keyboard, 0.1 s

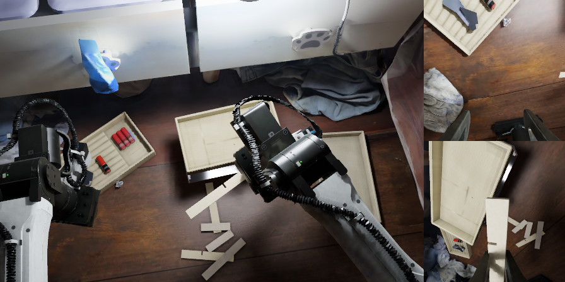R 76 747 198, -18 96 23, 57 29 -77, 18. L -260 787 127, 0 100 -1, 99 0 -12, 60. Camera 967, 0 95 32, 100 0 0

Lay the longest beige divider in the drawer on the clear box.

R> w13 x6
